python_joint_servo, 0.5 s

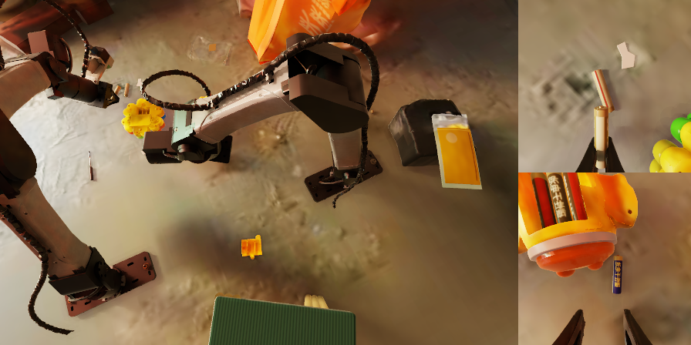R joints 66 108 72 -55 27 100, 202 -40 46, 40 -21 -89, -55 -84 -5, 37. L joints -11 126 93 -39 17 28, 467 166 27, 24 -35 -91, -68 -73 10, 8. Camera -122 -20 701, 30 -13 -94, -42 -91 -1
right.servo_j([1.159, 1.890, 1.257, -0.968, 0.469, 1.753])
right.gripper.move(0.037)
left.servo_j([-0.191, 2.192, 1.624, -0.683, 0.300, 0.482])
left.gripper.move(0.008)

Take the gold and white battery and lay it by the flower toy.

right.servo_j([1.163, 1.900, 1.236, -1.004, 0.483, 1.754])
right.gripper.move(0.038)
left.servo_j([-0.177, 2.222, 1.625, -0.660, 0.190, 0.515])
left.gripper.move(0.000)
